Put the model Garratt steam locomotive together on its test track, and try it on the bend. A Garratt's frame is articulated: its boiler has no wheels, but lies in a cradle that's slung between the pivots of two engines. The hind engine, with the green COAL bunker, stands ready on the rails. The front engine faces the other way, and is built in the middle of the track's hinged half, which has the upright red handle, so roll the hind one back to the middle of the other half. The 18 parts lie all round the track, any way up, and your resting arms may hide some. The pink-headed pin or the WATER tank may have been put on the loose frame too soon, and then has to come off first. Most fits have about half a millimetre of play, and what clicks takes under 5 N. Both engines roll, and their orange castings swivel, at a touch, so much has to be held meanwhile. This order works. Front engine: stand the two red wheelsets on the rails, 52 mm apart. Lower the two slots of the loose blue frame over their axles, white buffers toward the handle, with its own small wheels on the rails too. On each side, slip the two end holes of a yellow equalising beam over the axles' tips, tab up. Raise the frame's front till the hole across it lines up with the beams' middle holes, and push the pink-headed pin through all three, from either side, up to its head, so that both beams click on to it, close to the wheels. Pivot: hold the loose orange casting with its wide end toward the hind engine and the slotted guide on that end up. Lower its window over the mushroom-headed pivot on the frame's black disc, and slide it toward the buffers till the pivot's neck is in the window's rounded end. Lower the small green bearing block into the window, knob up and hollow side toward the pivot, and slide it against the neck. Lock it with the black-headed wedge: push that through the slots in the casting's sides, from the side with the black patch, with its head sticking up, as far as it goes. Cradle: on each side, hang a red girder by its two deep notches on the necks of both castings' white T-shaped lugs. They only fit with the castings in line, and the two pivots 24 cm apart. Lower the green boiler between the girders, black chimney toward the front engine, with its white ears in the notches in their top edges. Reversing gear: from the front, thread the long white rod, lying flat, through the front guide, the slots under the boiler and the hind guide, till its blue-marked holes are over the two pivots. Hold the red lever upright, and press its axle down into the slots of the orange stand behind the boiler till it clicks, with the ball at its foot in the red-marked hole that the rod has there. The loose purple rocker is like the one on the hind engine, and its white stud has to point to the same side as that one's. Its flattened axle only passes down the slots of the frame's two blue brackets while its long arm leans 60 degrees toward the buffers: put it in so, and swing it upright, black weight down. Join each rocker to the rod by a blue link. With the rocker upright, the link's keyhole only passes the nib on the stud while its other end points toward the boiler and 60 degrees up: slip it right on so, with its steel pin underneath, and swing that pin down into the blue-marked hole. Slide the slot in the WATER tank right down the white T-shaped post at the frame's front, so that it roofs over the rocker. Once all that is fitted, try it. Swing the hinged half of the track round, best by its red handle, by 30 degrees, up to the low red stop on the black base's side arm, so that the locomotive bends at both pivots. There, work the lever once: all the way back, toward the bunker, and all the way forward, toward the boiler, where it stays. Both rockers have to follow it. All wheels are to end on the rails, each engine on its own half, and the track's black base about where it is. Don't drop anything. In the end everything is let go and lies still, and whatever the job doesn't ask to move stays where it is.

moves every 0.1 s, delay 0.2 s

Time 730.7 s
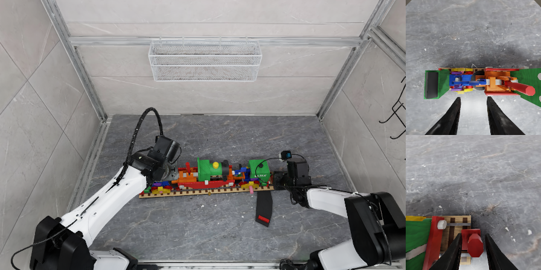C550 R580712374499572570600499503036 L466679355500584554599494510042

R502499502
R502499502
R502500501
hold
hold
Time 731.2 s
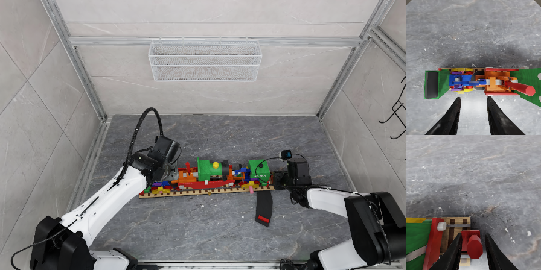C550 R580712374499571571600499503036 L466679355500584554599494510042

R500502498
R500502498
R500502497
R500503497
R500503497
R500503498
R500502498
R500502498
R500502498
R500502498
R500502498
hold
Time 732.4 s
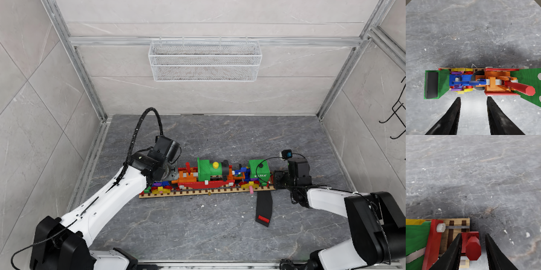C550 R581712375499570571600499503036 L466679355500584554599494510042

hold
hold
hold
R499500500500500500476
R499500500500500500476
R499500500500500500488
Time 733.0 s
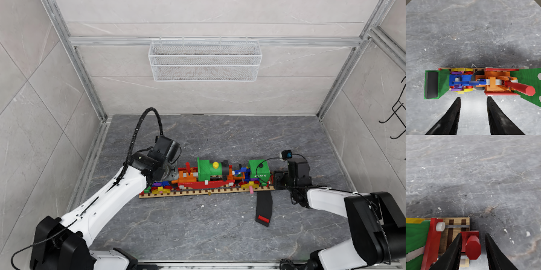C550 R581712374499571571600499503025 L466679355500584554599494510042

R499500500500500500495
R499500500500500500495
R500500500500500500495
R500500498
R500500496500501500490
R501500491500503500490
R503500485499506500504
R504500478499508500500
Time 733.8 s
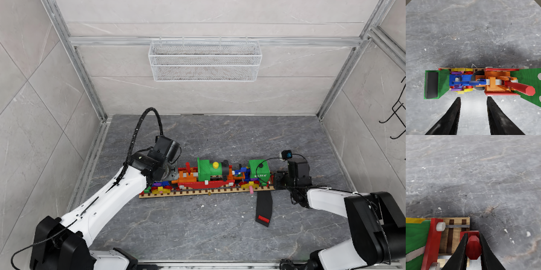C550 R581712374499570571600499503018 L466679355500584554599494510042

R504500474499510500490
R504501469499512500490
R503501467499513501504
R502501465499514501500
R501501464499514501490
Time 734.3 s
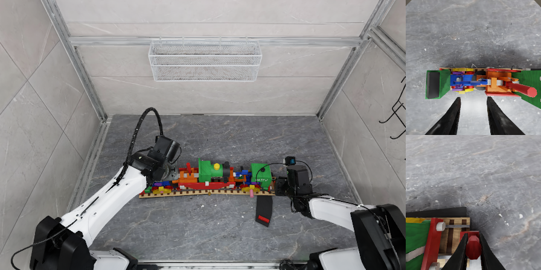C550 R583712365507570571600499491018 L466679355500584554599494510042

R500501464499515501490
R499501464498515501504
R498501465498514501500
R497501468498513501490
R497501474499510501490
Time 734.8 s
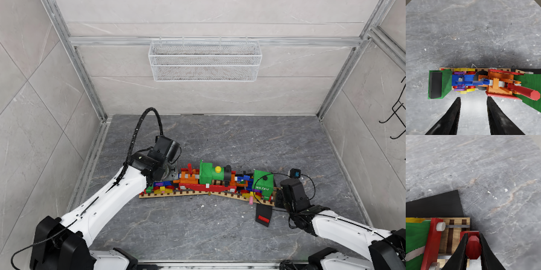C550 R583712352520570568596499473018 L466679355500584554599494510042

R497501479499509501504
R497501482499507501500
R497501484499506501490
R497501485499506501490
R497501487498505501504
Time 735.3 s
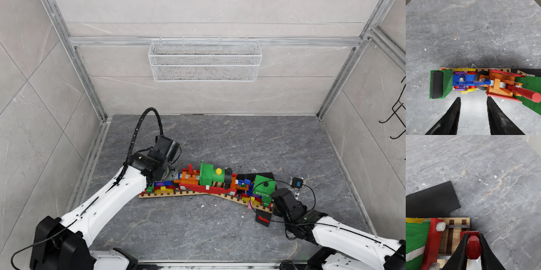C550 R583712344527570566593499463018 L466679355500584554599494510042

R498501490498504501500
R498501490498504501490
R497501489498504501490
R498501489498504501504
R498501492498503501500
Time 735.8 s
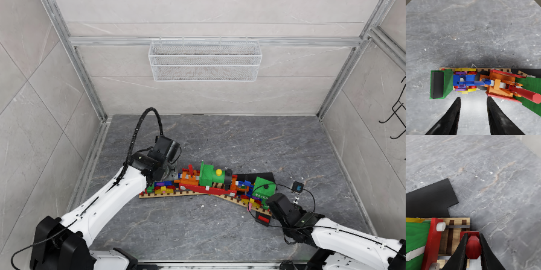C550 R582712341530569566591499459018 L466679355500584554599494510042

R499501495497502501490
R499500496497502501490
R499500496497501501504
R499501496497501501500
R499500497497501501490
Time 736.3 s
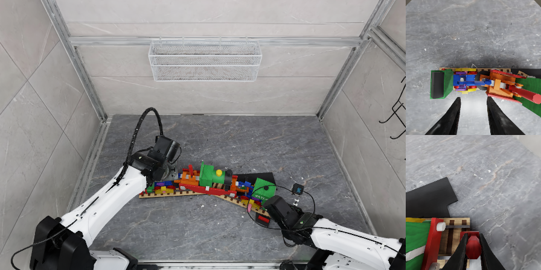C550 R582712339531569565591499458018 L466679355500584554599494510042

R499500498
R500500498498500500504
hold
R500500500500500500490
hold
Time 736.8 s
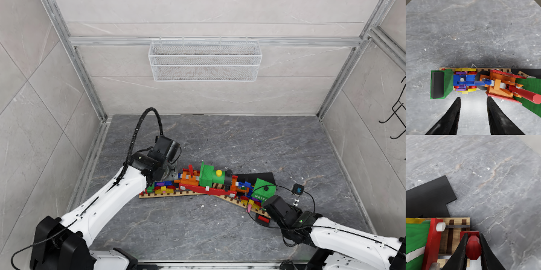C550 R582712339532571563590499456018 L466679355500584554599494510042

R499500497500500500504
R498500495500501500500
R498500492500503500490
R498501491500503500490
R498500493500503499504
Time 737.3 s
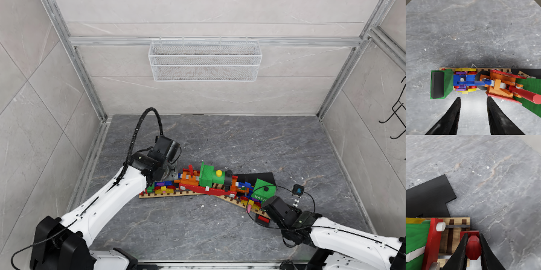C550 R582712337532571563589499455018 L466679355500584554599494510042

R498500493500503499500
R498500492500503499490
R499500495
R500500500500500500490
R500500500500500500504
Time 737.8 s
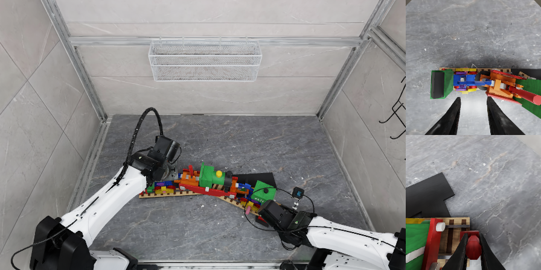C550 R581712335535571561588498452018 L466679355500584554599494510042

hold
R499500500500499500490
R500500500500500500516
R499500500500500500517
R500499501500500500513
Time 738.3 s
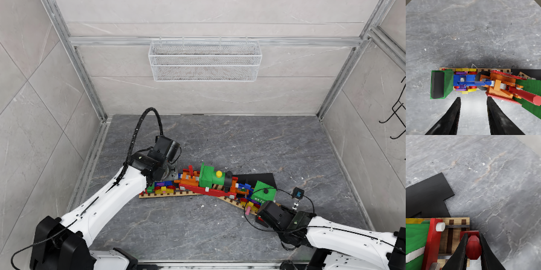C550 R581712334535571561588498452021 L466679355500584554599494510042

R500497503
R500497504
R500497503503499499500
R501497503
R501497503
R501497503
R502498502
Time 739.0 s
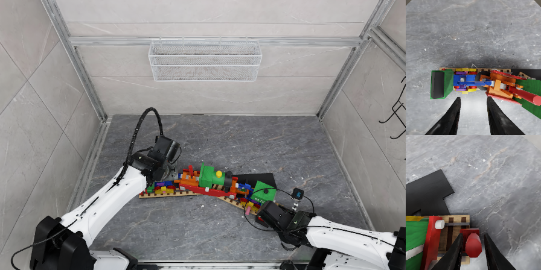C550 R580713334534573560588499452033 L466679355500584554599494510042

R502498501
R502499500
R502501499
R502502499
R502502498
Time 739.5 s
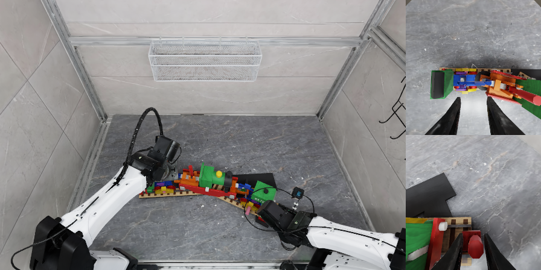C550 R580711335534571562588500452033 L466679355500584554599494510042

R502503498
R502503498
R501502499
hold
hold
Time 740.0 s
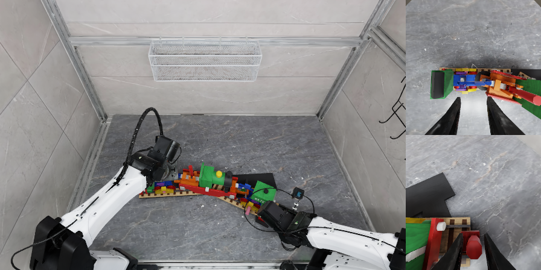C550 R581712335534571562588499452033 L466679355500584554599494510042

R499498497
R497496495
R496492492
R496488490
R495482488
R494478488500503501500
R496480488500504500500
